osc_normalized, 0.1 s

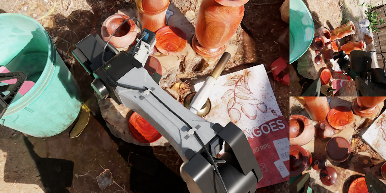R 374 33 136, 55 -24 -80, -46 -89 -6, 92. L 256 256 303, 77 -48 -42, 10 -56 82, 55. Camera 51 0 806, 35 2 -94, 5 -100 0

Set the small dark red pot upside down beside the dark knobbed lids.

[-0.002, 0.002, 0.000, -0.006, 0.000, 0.000, -1.00, 0.000, 0.000, 0.000, 0.000, 0.000, 0.000, -0.21]
